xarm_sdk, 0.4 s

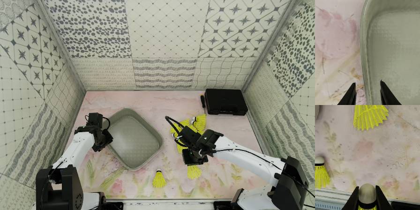R 183 -105 112, 9 9 -99, 13 -99 -8, 24. L 295 321 81, 31 1 -95, 61 -77 19, 36. Camera -104 49 878, 64 0 -77, -1 -100 0
right.set_servo_cartesian([182.7, -104.9, 111.6, -175.5, -5.6, 7.0])
right.set_gripper_position(226)
left.set_servo_cartesian([295.2, 320.9, 81.2, 168.7, -13.9, 41.4])
left.set_gripper_position(331)

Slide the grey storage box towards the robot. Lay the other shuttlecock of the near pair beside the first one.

right.set_servo_cartesian([163.2, -54.4, 76.2, -180.3, -6.4, 0.5])
right.set_gripper_position(161)
left.set_servo_cartesian([314.8, 327.0, 111.1, 169.1, -12.7, 27.0])
left.set_gripper_position(333)
